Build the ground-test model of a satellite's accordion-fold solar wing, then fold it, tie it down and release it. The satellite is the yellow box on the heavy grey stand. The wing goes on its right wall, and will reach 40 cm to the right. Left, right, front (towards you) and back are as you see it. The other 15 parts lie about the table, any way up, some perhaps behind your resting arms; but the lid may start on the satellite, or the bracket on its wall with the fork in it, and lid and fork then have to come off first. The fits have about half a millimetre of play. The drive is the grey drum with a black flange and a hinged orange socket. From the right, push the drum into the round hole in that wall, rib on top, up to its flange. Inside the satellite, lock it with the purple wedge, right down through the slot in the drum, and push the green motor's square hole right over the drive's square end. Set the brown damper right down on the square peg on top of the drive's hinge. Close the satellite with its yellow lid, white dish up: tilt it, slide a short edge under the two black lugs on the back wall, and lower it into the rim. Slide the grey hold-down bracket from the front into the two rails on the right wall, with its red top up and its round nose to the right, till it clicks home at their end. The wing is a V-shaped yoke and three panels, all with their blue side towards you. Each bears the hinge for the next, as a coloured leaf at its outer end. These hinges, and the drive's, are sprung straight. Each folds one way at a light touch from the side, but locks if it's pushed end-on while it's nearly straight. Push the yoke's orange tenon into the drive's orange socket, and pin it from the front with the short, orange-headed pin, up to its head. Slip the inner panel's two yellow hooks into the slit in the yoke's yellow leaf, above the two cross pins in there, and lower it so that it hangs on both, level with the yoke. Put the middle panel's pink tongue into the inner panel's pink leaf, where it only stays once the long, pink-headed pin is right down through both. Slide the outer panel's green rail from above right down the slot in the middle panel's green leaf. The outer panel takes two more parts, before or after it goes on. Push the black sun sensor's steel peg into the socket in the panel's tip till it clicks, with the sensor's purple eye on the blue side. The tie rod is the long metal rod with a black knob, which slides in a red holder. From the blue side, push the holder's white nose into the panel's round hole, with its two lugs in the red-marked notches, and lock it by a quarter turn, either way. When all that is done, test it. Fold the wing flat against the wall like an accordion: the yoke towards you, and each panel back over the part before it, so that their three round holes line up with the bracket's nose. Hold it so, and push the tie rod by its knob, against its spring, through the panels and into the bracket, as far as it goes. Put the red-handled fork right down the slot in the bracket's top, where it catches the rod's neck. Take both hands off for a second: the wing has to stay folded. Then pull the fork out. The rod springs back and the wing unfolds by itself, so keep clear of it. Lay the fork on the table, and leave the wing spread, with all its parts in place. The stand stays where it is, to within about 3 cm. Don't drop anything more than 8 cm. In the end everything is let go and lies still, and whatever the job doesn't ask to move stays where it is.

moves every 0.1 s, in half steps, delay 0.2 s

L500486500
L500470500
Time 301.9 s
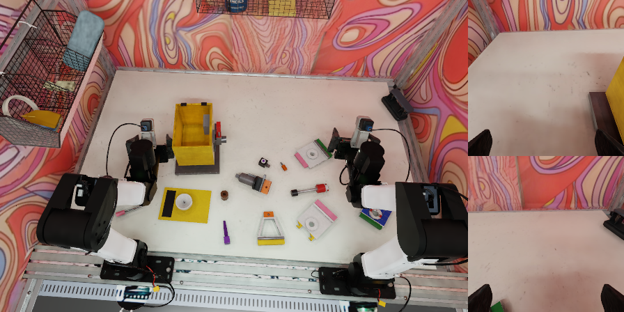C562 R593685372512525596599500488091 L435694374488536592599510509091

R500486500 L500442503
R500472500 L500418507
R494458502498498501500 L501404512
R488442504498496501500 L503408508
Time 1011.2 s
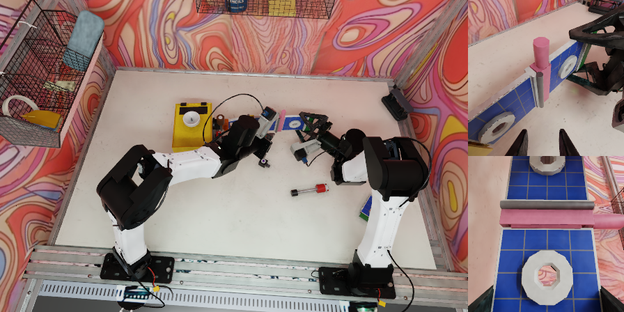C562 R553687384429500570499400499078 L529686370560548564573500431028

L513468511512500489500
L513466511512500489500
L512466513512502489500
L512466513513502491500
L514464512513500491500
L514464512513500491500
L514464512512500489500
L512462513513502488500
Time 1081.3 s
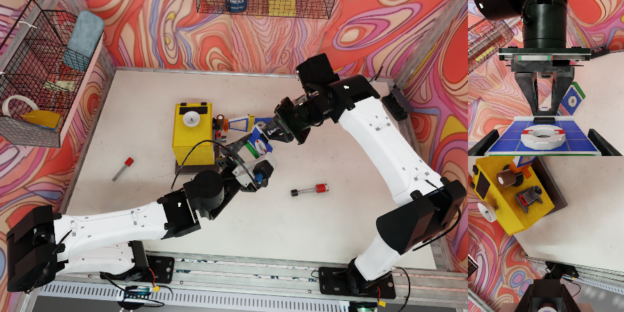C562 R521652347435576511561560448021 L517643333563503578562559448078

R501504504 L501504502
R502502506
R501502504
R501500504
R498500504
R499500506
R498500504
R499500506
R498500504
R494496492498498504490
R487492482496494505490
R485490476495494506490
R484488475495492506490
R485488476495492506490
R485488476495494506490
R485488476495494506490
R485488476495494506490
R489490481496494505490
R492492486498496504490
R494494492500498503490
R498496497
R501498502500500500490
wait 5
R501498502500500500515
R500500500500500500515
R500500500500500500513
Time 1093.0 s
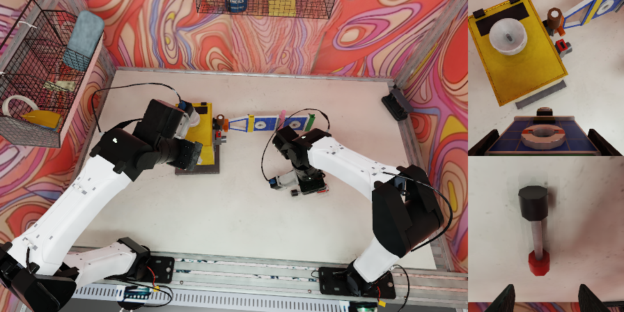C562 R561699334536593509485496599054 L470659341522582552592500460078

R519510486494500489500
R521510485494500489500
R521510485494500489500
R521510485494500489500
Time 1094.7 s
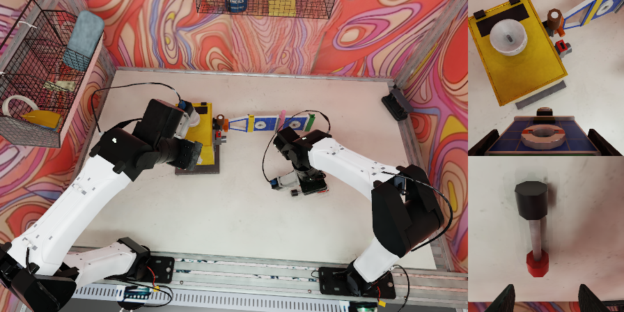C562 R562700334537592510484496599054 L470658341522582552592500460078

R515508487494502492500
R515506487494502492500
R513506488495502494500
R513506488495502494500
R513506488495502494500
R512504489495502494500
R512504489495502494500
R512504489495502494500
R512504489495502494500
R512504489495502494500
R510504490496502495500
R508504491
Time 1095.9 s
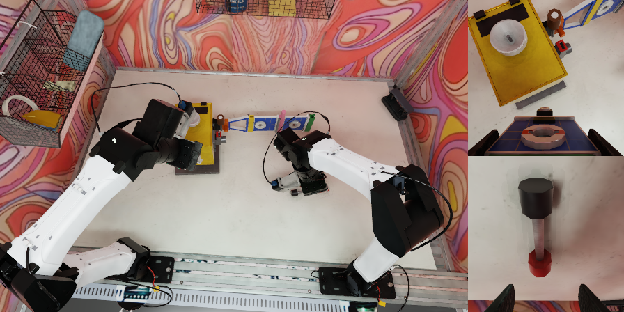C562 R563700334539592509484497599054 L470658341522582552592500460078

R505502494
R502502496
hold
hold
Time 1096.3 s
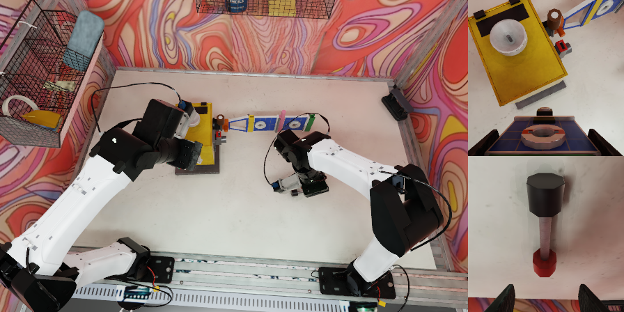C562 R564701333540591508484499599054 L470658341522582552592500460078

R507512500
R511524502
R514532505
R511532512
R503524515
R500520517
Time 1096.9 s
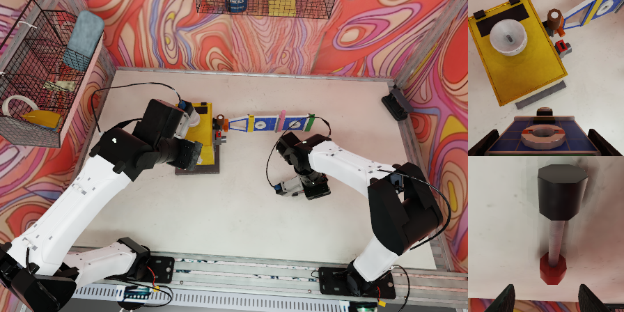C562 R566704331542591505486501599054 L470658341522582552592500460078

R499518516
R501516514
R501516512
R501516512
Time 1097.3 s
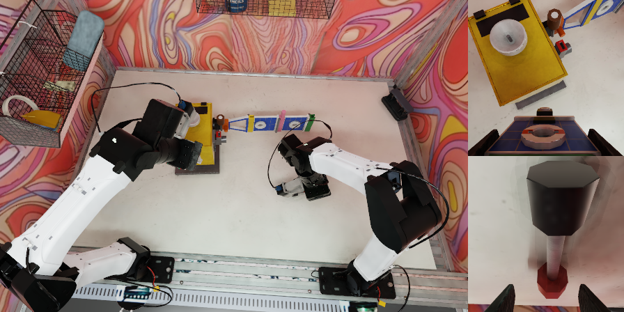C562 R568708332542591505486500599054 L470658341522582552592500460078

R501516512
R501514512
R498510511
R496506511
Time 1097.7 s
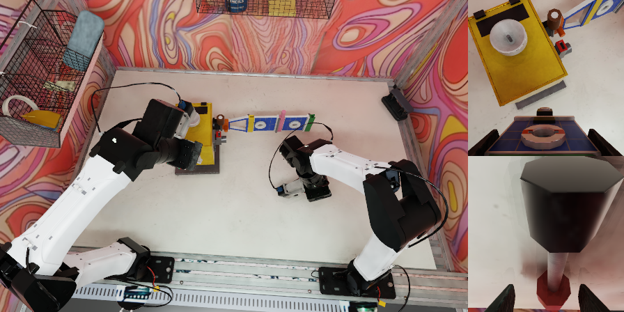C562 R569710332541591506486500599054 L470658341522582552592500460078

R496502511
R496502508
R496502508
R496502508
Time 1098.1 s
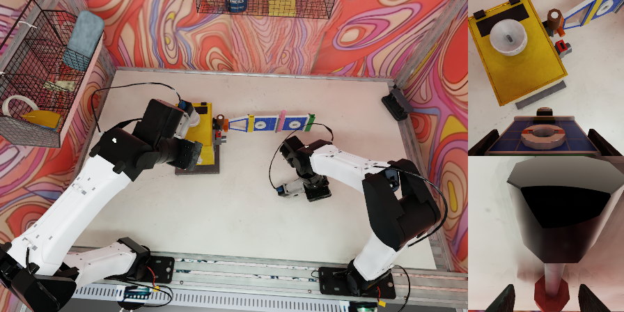C562 R569710333541591506486500599054 L470658341522582552592500460078

R496502508
R496502508
R496502508
R498502507
R499500506
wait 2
R500500500500500500460
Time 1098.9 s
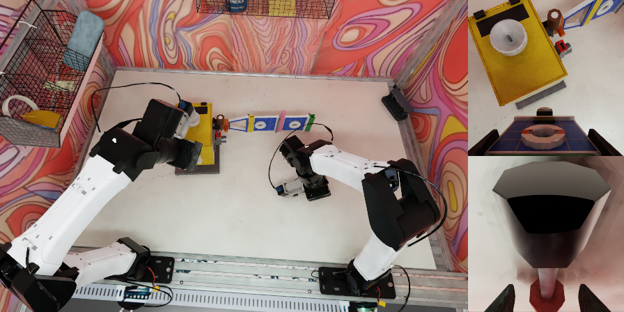C562 R568711333541591507485499599054 L470658341522582552592500460078

R500500500500500500460
R500500500500500500465
R500500500500500500476
R500500500500500500476
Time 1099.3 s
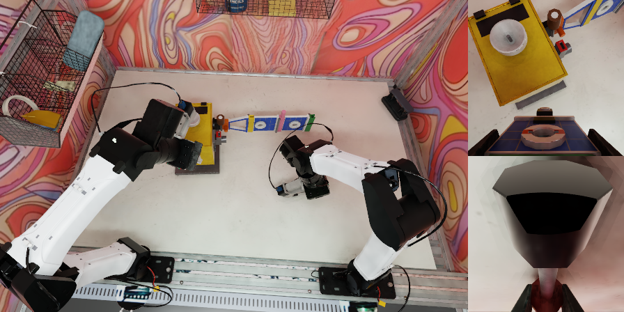C562 R568711333541591507485499599025 L470658341522582552592500460078

R500500500500500500476
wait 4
R499484498 L511506487496502491490
R499470496 L522512476490504480490
R489450506499504506490 L534520462483506470490
R481432514502506513490 L542528452477506462490
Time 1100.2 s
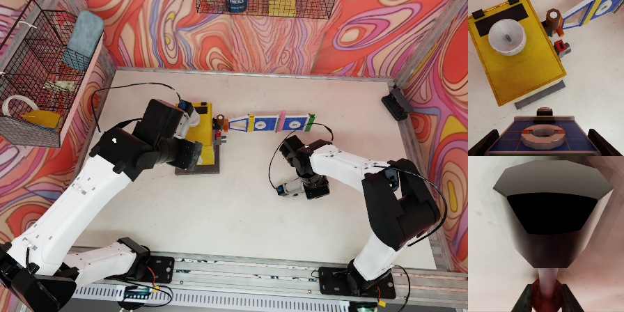C562 R568711333541591507485499599025 L470658341524582552592498460078

R458424538510510527490 L545530447474506457490
R447428546513514538490 L548528444471506454490
R457444532509512533490 L539518459478506464490
R452448536512512536490 L538512460479506465490
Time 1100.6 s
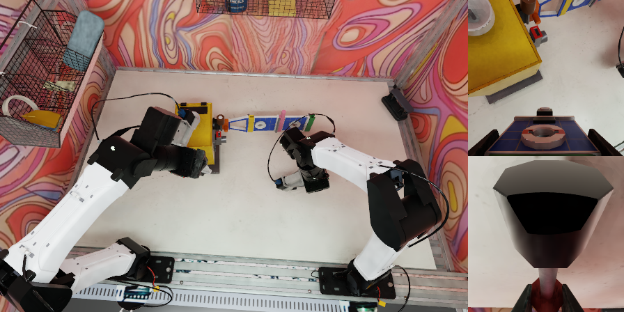C562 R566704337536593507487497599025 L475662334539582542589479459078

R445448540512512541490 L538512460478506464490
R448448541513510538490 L530514463480506470490
R442438550515510541490 L529512459476506468490
R439436552515510544490 L531510457475506466490
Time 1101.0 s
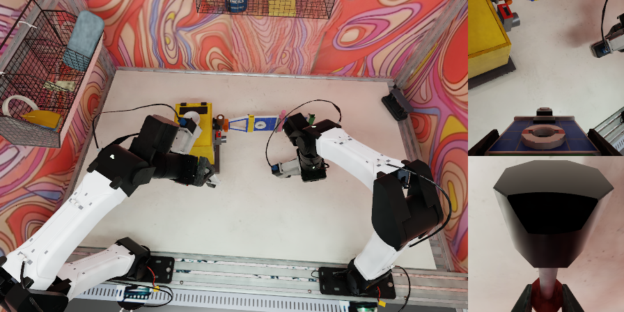C562 R560699343523597510493491599025 L481664327553579532583461460078

R444442546514510539490 L528510460477506469490
R444436549514510542490 L528508457476506468490
R441436548513508545490 L530504456475508466490
R444436549514508542490 L528504460477508469490
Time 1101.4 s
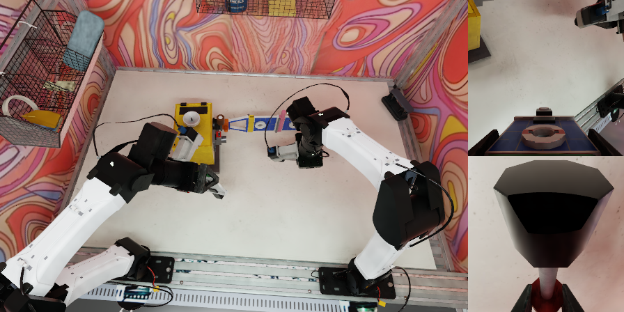C562 R554692350508598516498484599025 L484665321563574522576446464078

R444430552515506544490 L537498483489510468490
R442426550513504545490 L546492506502510466490
R446428548514504542490 L547490517509510468490
R446418548515502544490 L551484532519510471490
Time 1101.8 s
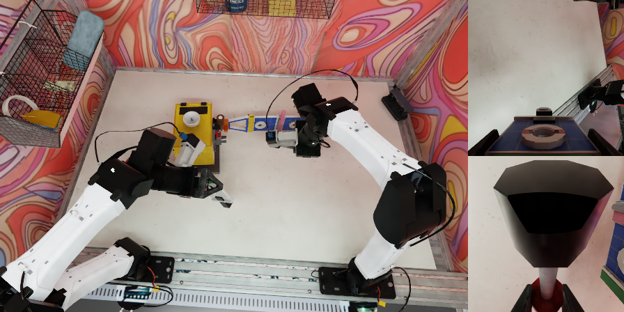C562 R549684357492597522504479598025 L488665317573567514567434467078

R444414546516500545490 L552478544527510473490
R447414546516500545490 L549480546529508476490
R449406545519498546490 L546478543532508476490
R449400545519498546490 L548474542535508477490
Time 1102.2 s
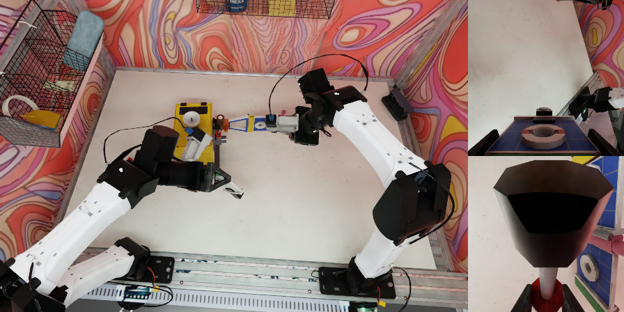C562 R544675363477593527509474596025 L494663323581556518558429460078

R449398545520496545490 L544474540535508477490
R450390544522494546490 L543474538535506477490
R453386537522494546490 L538472539538506477490
R456386535522492546490 L538470534538506477490
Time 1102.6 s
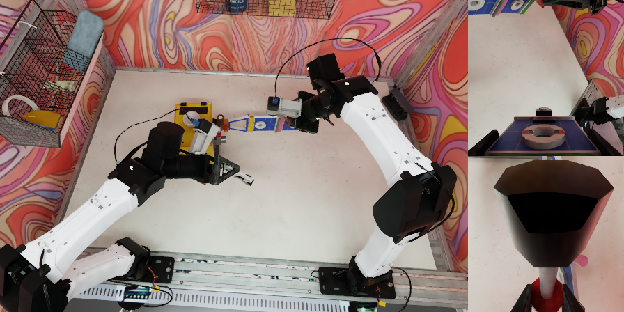C562 R540664369463587533514470594025 L500661329586546524551431449078

R454380529522490546490 L537466533539504476490
R455374523522488546490 L534462529541504478490
R457376519520486545490 L532462526541504478490
R448386494512480546490 L531458525544504475490
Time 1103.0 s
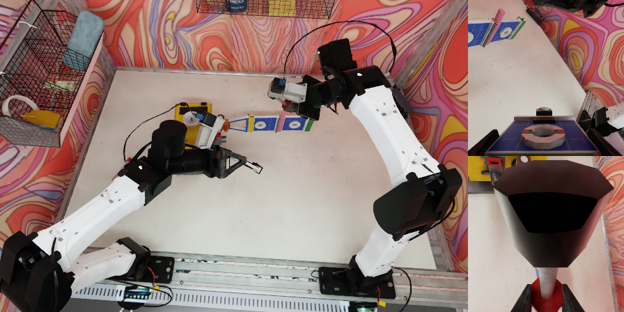C562 R536652373449577539517465592025 L505657334590534528544434439078

R437398469502474546490 L529456523547504473490
R440420462497476540490 L523462515541502478490
R438434443487472539490 L521454512544502475490
R435442429478470538490 L520446507549502472490
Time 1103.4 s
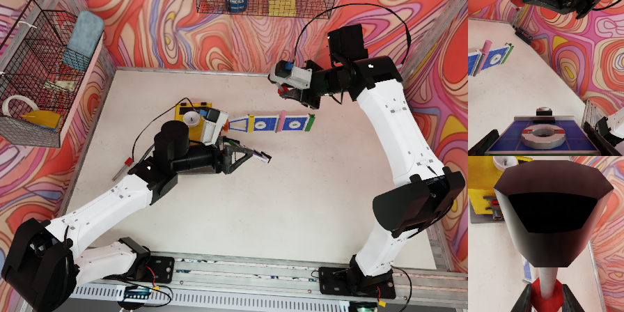C562 R532639373434565538517464592025 L509653338593520531537441428078

R446450440481474531490 L514458505541500478490
R443444430479472533490 L512456499542500476490
R443440420476470535490 L508448494547500473490
R452446431480476530490 L506458495538500477490
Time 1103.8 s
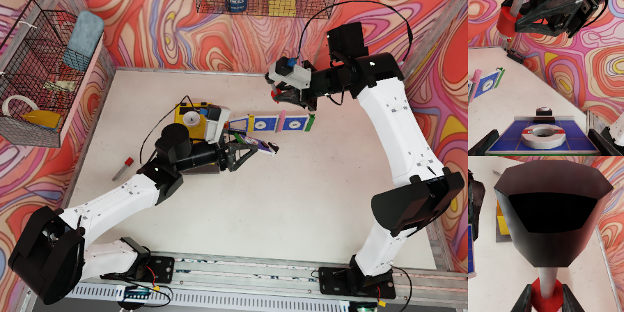C562 R526636367424560526512474596025 L512648340595505532530449419078

R450440425477474532490 L502458489541500475490
R449434418473472535490 L500450483544500472490
R459440431478476531490 L497460482538500477490
R460434425475476533490 L495462479535498477490
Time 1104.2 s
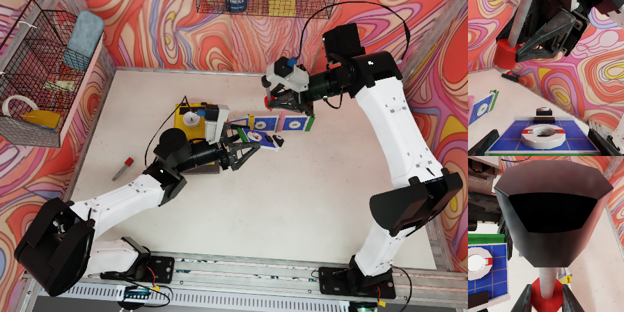C562 R521632358417554512505487599025 L514643340595491530524460412078

R463432423472474536490 L491462477535498477490
R467436432478478531490 L493472480529498481490
R470432433478478531490 L491478482525498484490
R473432436479478528490 L489480481524496485490
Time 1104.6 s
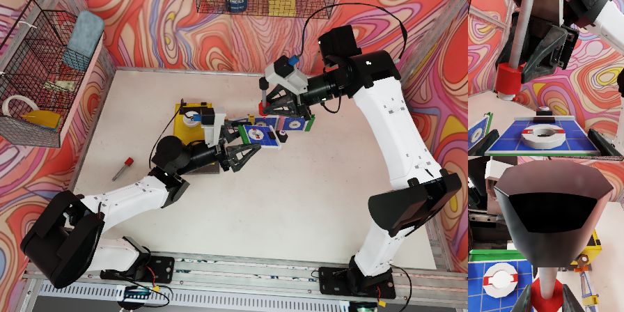C562 R517628350411546498498499600025 L514637338593477527520471406078

R477436442482482526490 L490486483521496487490
R478440444482482526490 L491490484517496490490
R481452447481484524490 L492492486514496489490
R484456455484486522490 L492498489511496492490
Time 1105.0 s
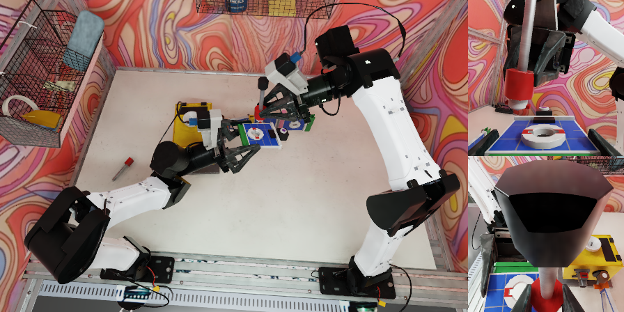C562 R514623344408538489491508599025 L513634336592469524518478404078

R485466456487486519490 L493502490510496493490
R489468458491488519490 L492502493510496493490
R489472458493488518490 L492504493508496494490
R490470460500490517490 L494506495506496495490
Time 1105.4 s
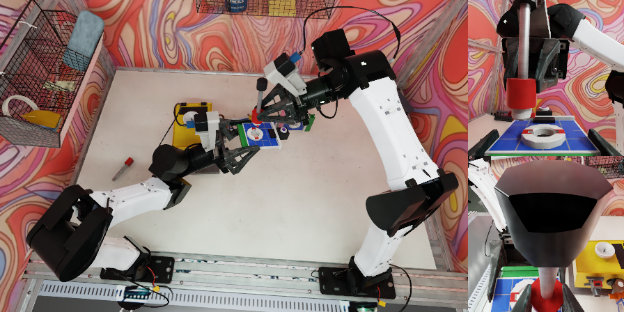C562 R513623342407533483487515598025 L513632334591464522517482403078

R490466460502492516490 L494502495506496495490
R490468460502492516490 L493498498506496495490
R490466463501492514490 L493498498505494496490
R489464466499492513490 L491498502505494496490
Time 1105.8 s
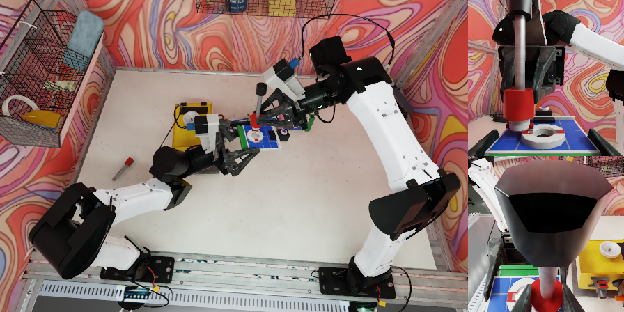C562 R512626341407531482486516598025 L513633334591463521516483403078

R491464467498490511490 L491498502505492496490
R489464466498490511490 L491498502505492496490
R489464466498490511490 L491498502505492496490
R491464467498490511490 L491498502504492495490
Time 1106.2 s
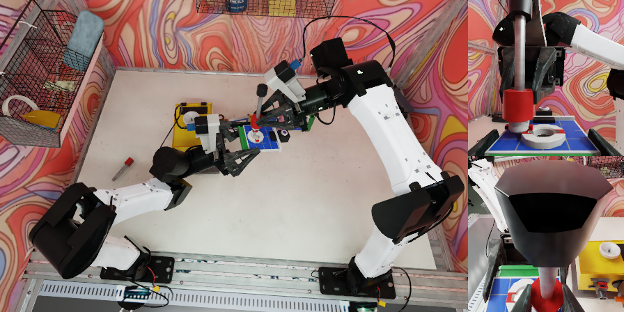C562 R512626341406530483487515598025 L513633333591463520515484403078

R491464467498490511490 L491498502504492495490
R491464467498492511490 L492498503504494495490
R490462470499492513490 L491498504502494496490
R490462470499492513490 L491498504502494496490
R492464469499492513490 L492498503502494496490
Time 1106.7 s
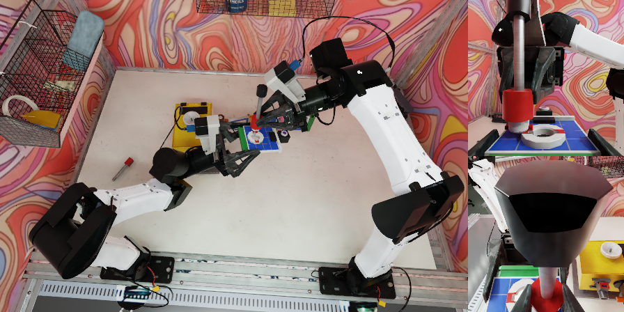C562 R512626340406530482486516598025 L513633333591463520515484402078

R492464469501492512490 L492498503502494496490
R492464469501492512490 L492498503502494496490
R500500500500500500490 L500500500500500500490
hold
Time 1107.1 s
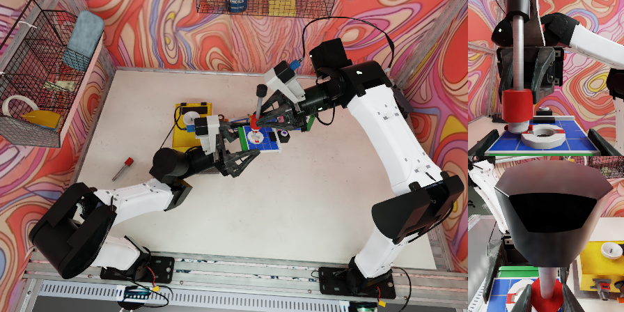C562 R512626340406530482486516598025 L513633333591463520515484402078

hold
R496496495
R495496494
R496496495 L500498500
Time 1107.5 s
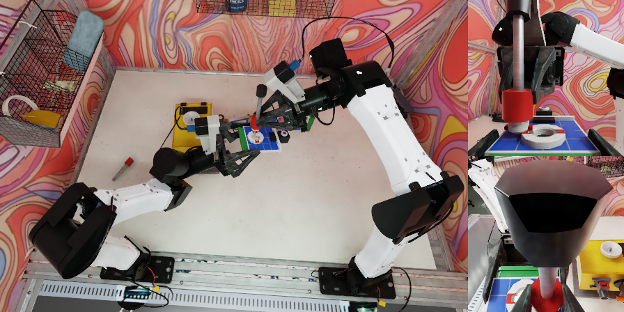C562 R512626340406530482487516598025 L513633333591464520515484403078

R498496497 L500500500
R498496497
R498496497
R496496495
R496496495
R496494495
R496494495
R496494495
R496494495
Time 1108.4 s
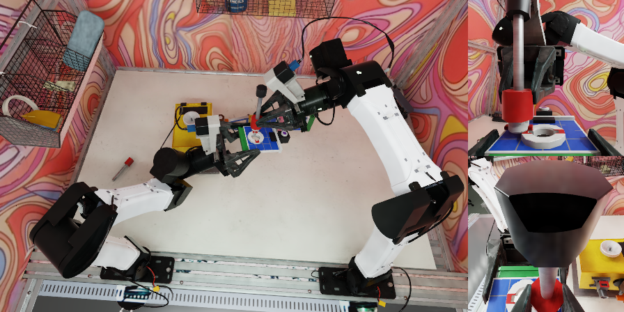C562 R512627340406531482487516598025 L513633333591464520515484403078

R498494497
R498494497
R499494496
R498494497
R496494495
R496494495
R498496497
R500498500500500500490
R500500500
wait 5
R498494494500498503490 L492496503502496499490
R494490489 L486494508502492496490
R494484485499496506490 L488494507502492496490
R494480482500494507490 L489494506502494496490
R494478482500494507490 L492494506502494496490
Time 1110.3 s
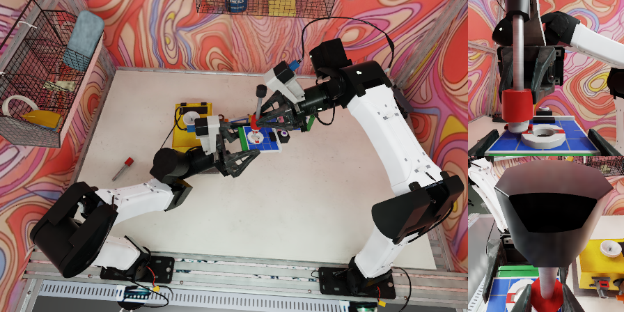C562 R512627340406531482487516598025 L513633333591463521516484403078

R495476479500494507490 L493494508500494497490
R495472476500494507490 L493496508500494497490
R495472476500494507490 L494498509
R494468475502494509490 L494498509
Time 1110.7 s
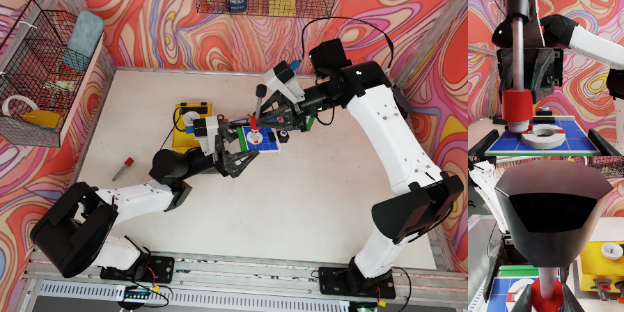C562 R512626340406530482486516598025 L513633333590462520516485402078

R494464472503492510490 L494498509
R494464472502492509490 L496500511498494501490
R494466472502494509490 L496502511498494501490
R494466472502494509490 L496502511497494500490
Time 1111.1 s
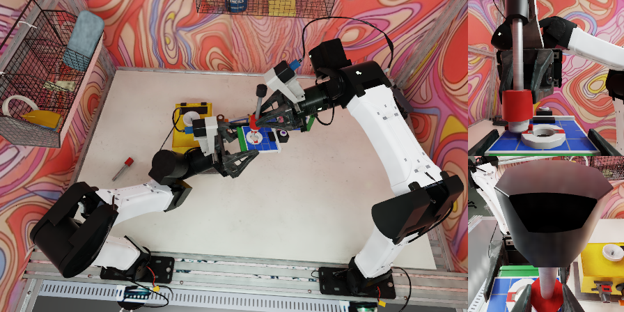C562 R512625340406528481485516598025 L513632332590461520516486402078

R495468474500494507490 L497504512496494501490
R495470474500494507490 L497504512496494501490
R495470474500494507490 L497504512496494501490
R495470474500494507490 L497504512496494501490
R495470474500494507490 L497504512496494501490
R495470474500494507490 L497504512496494501490
R495470474500494507490 L497504512496494501490
R495470474500494507490 L497504512496494501490
R497470475500494507490 L498504511496496501490
R497470475500494507490 L498506511496496501490
R498474477500496507490 L498506511494496502490
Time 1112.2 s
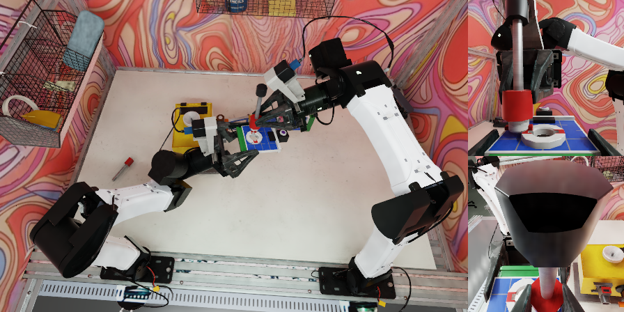C562 R512625340406528481485515598025 L512632332590460520516487402078

R499478478498496507490 L498508511494496502490
R499480478498496507490 L498508511494496502490
R500482480496496505490 L500510510495496504490
R502488486495498504490 L502512506
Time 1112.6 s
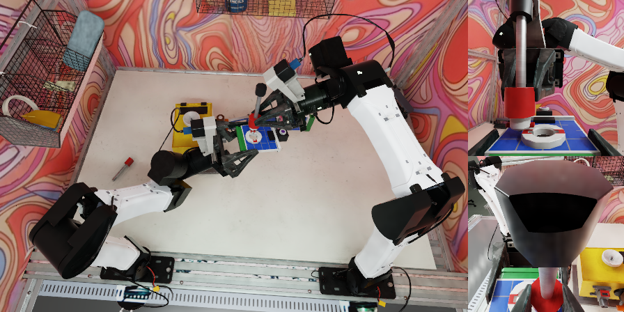C562 R511623339406528480484513598025 L512631333589460521517487402078

R504492499 L506512495498506507490
R505494504 L509512488499510506490
R505492504 L509512486499510506490
R505492504 L511512484499512506490
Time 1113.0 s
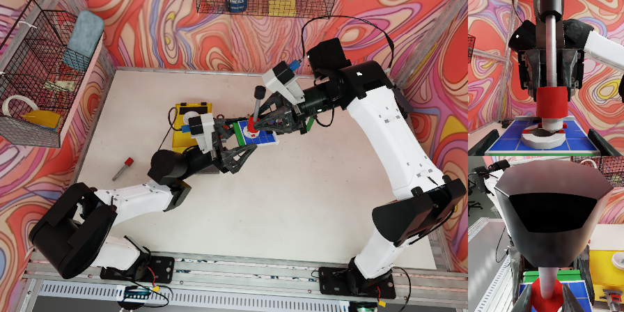C562 R510622336406526477481517597025 L511631336587459527523485404078

R505492504 L510512483500512507490
R506492505 L510512483500512507490
R506492505 L511512482500512507490
R504494505 L510512483500512507490
R504494505 L510512483500512507490
R505494506 L511512482500512507490
R505494506 L511512482500512507490
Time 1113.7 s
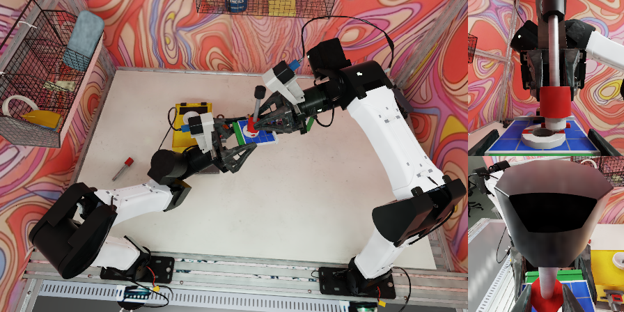C562 R510622336406526477481517597025 L511631336587459528523484404078

R505494506 L511512482500512507490
R505494506 L511512482500514507490
R505494506 L511512482500514507490
R505494506 L511510482500512507490
R505494506 L510510483499512506490
R504494505 L510510483501512504490
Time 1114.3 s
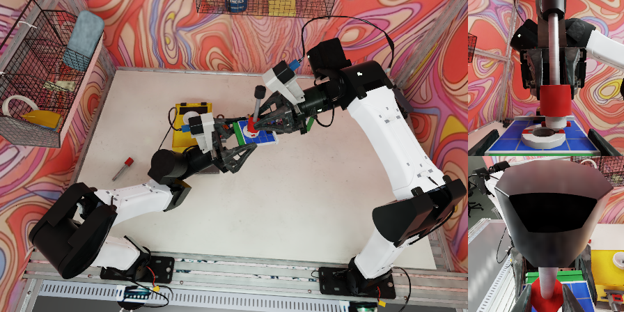C562 R510622335406526477482518597025 L511631336587459528523484404078

R502496503 L510508483501512504490
R502496503 L509508481501512504490
L509508481501512504490
R502502503 L510508483501512504490
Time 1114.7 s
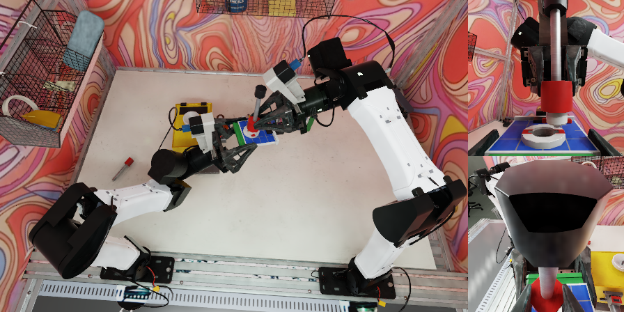C562 R510621335406526477481516597025 L511632336587460528523484404078

R501502504 L510508483501512504490
R501502504 L509508481501512504490
R502502503 L509508481501512504490
R502502503 L510508483501512504490
R502504503 L510508483501512504490
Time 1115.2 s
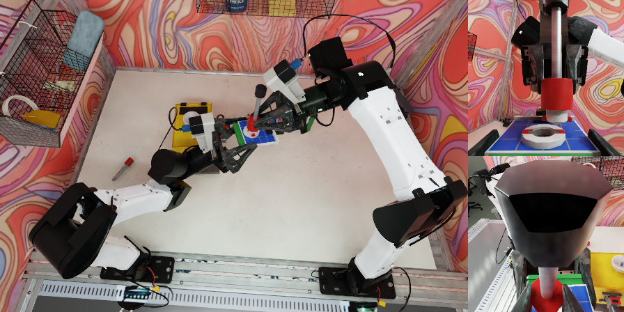C562 R510621335406525478481516597025 L511632336587460528523484404078

R502504503 L510508483501512504490
R502504503 L509508481501512504490
R502504503 L509508481501512504490
R502502503 L508506484501510504490
R502504503 L507506485501510504490
R502504503 L508506487501510504490
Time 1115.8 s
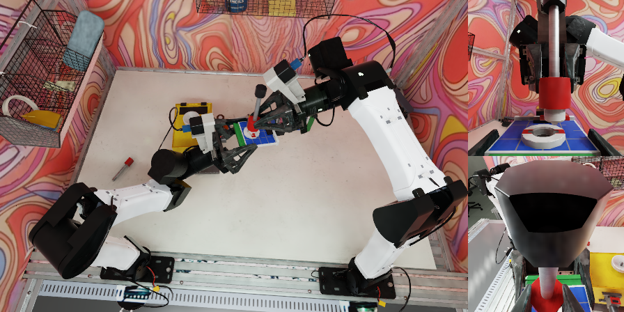C562 R510621335406525478481516597025 L511632336588460527522484404078

R502504503 L508506487500510503490
R502504503 L506506488500508503490
R502504503 L506506488500508503490
R502504503 L506506488500508503490
